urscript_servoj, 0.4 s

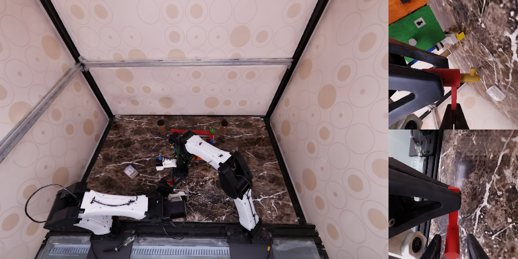R joints 46 118 101 -77 -36 -48, 197 36 134, -46 38 -81, 89 13 -44, 31. L joints -83 86 50 -51 -65 35, 185 87 145, 90 11 -43, -43 48 -77, 4. Camera -121 -72 885, 64 2 -77, 2 -100 -1
servoj([0.7944, 2.0534, 1.7652, -1.3500, -0.6267, -0.8427]) # right
rq_move(171) # right
servoj([-1.4411, 1.4954, 0.8680, -0.8866, -1.1334, 0.6122]) # left
rq_move(244) # left

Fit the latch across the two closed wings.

servoj([0.7980, 2.0237, 1.7294, -1.3038, -0.6257, -0.8176]) # right
rq_move(175) # right
rq_move(255) # left
